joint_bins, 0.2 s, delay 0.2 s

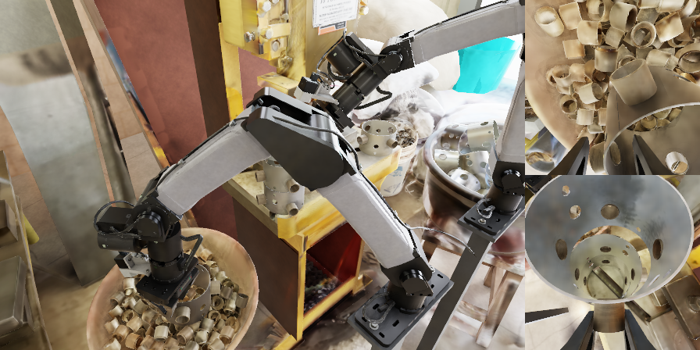R joints 30 95 73 -26 -24 -30, 345 100 184, 30 67 -68, 93 -37 5, 27. L joints 48 126 89 -47 -4 18, 277 522 2, 1 13 -99, 50 -86 -10, 43. Camera -134 585 568, 66 -47 -59, -61 -79 -5

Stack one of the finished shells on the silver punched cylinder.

128 128 128 128 128 128 0 128 128 128 128 128 128 122
